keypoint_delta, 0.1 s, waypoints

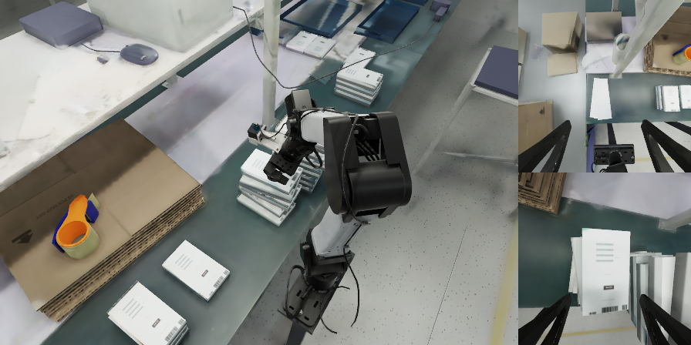R 61 666 574, -25 91 34, 48 -19 86, 93. L -468 412 -116, -40 87 30, 58 -1 81, 94. Camera 834, 1 77 63, 100 -1 0

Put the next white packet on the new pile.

R492515507498501497503500504 L500500500503500504498500496
